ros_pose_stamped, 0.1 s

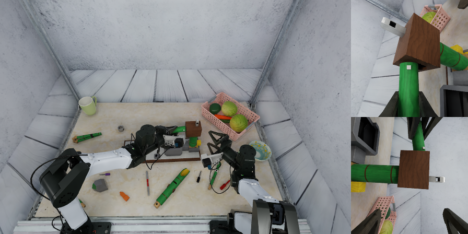R 325 -223 196, 79 60 -8, 6 4 100, 83. L 375 -66 199, 67 -70 -24, -47 -16 -87, 25. Camera -127 -64 881, 65 0 -76, -1 -100 0
right_pose: {position: {x: 0.3248, y: -0.2233, z: 0.1957}, orientation: {x: 0.327, y: 0.657, z: 0.609, w: 0.300}}
right_gripper: {position: 0.0825}
left_pose: {position: {x: 0.3751, y: -0.0662, z: 0.1994}, orientation: {x: -0.453, y: 0.642, z: -0.612, w: 0.089}}
left_gripper: {position: 0.0253}

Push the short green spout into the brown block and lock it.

right_pose: {position: {x: 0.3249, y: -0.2233, z: 0.1959}, orientation: {x: 0.327, y: 0.657, z: 0.609, w: 0.300}}
right_gripper: {position: 0.0824}
left_pose: {position: {x: 0.3759, y: -0.0476, z: 0.1741}, orientation: {x: -0.472, y: 0.653, z: -0.583, w: 0.102}}
left_gripper: {position: 0.0003}
